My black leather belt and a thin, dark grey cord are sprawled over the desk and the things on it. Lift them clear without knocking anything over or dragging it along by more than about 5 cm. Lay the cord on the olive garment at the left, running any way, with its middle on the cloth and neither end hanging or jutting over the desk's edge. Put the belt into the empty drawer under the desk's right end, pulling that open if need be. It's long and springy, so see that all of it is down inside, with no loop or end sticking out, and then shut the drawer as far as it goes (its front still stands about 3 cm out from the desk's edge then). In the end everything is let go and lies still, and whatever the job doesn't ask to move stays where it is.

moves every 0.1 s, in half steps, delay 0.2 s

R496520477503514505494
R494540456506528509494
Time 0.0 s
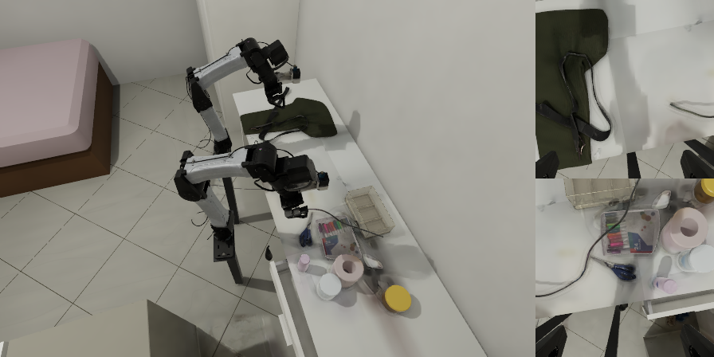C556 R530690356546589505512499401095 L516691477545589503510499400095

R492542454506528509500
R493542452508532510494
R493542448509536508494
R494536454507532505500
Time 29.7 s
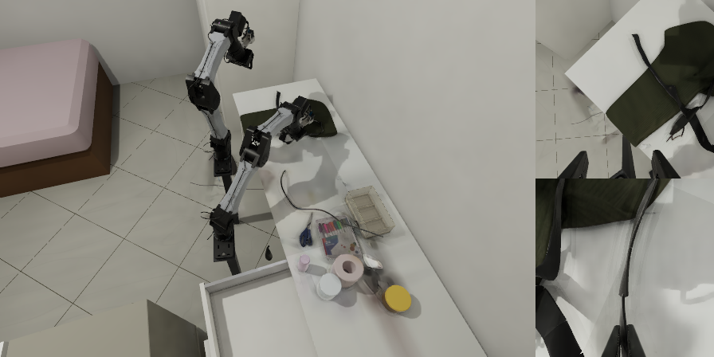C556 R537751479519594528565509424008 L476685527524587543588500452050

R568360464521502473493
R554366473521500475493
R567346456522502470493
R560356462522504471493
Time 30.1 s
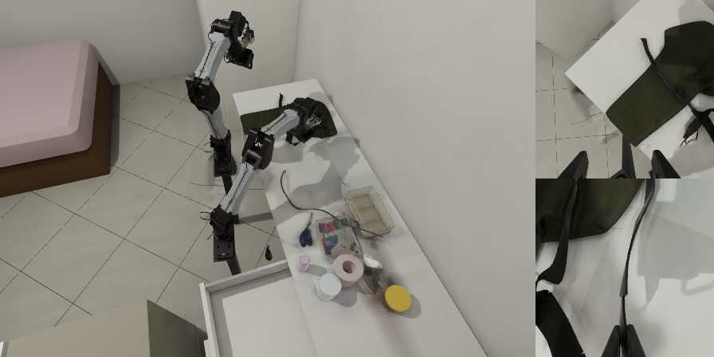C556 R545746473522593529563509423008 L476685527524587543588500452050

R566340443520506469493
R552354461520504471493
R553340443520504469493
R541358455517502473493
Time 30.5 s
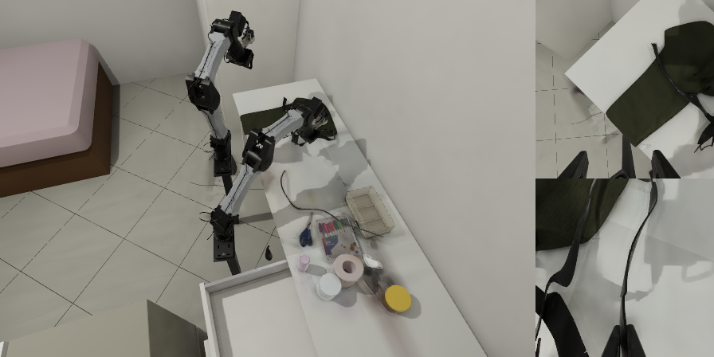C556 R552738466526592531562509422008 L476685527524587543588500452050

R540338436518506469493
R533354453518504471493
R531336434518508469493
R528352450518506471493
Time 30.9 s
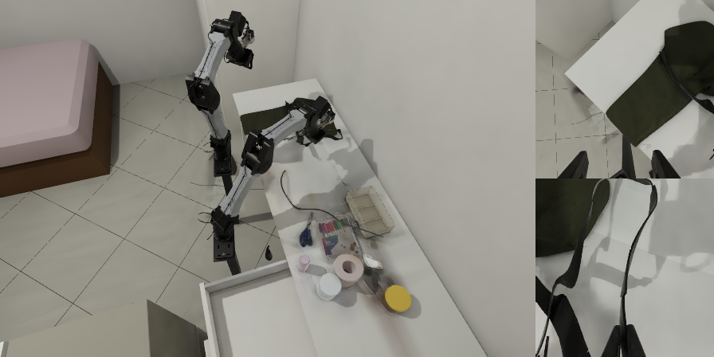C556 R556731460530590532560508421008 L476685527524587543588500452050

R523336429518508471493
R520356445515506472493
R516340428516508470493
R512360445515506472493
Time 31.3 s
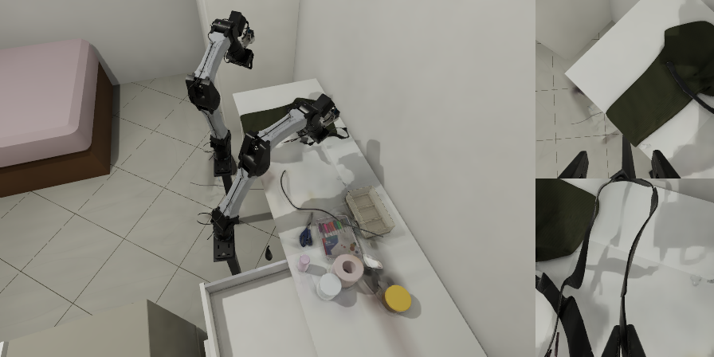C556 R559720452535587533558508419008 L476685527524587543588500452050

R505340428516506470493
R504358444513506472493
R499340427514508470493
R501358441513506472493
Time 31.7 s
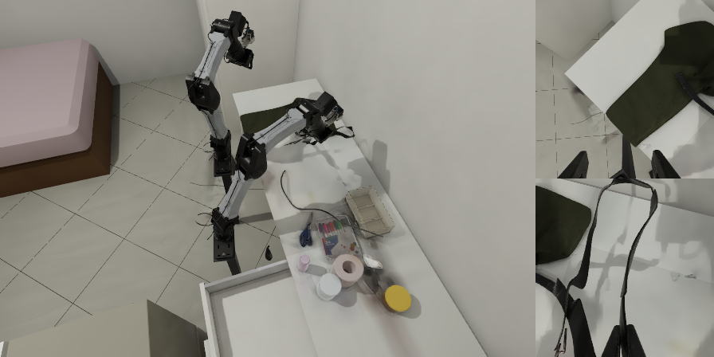C556 R560711445539586534556507417008 L476685527524587543588500452050

R496334426517508463493
R499344441519506463493
R498362455517506464493
R497348442520508461493
